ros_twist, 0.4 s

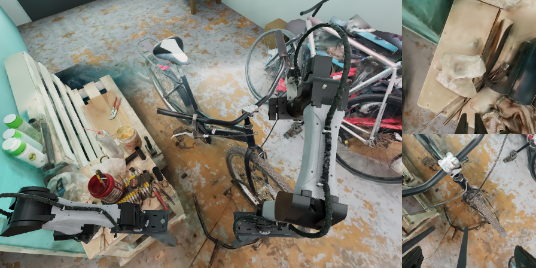R 283 -271 564, 47 0 -89, 0 -100 0, 93. L -2 482 117, 18 38 -91, 87 -48 -3, 9. Camera -139 -25 1111, 53 3 -85, 2 -100 -3

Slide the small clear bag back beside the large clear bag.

right_twist: {linear: {x: 0.000, y: 0.000, z: 0.000}, angular: {x: 0.00, y: 0.00, z: 0.00}}
right_gripper: {position: 0.093}
left_twist: {linear: {x: -0.001, y: -0.002, z: -0.043}, angular: {x: -0.08, y: -0.01, z: 0.01}}
left_gripper: {position: 0.010}
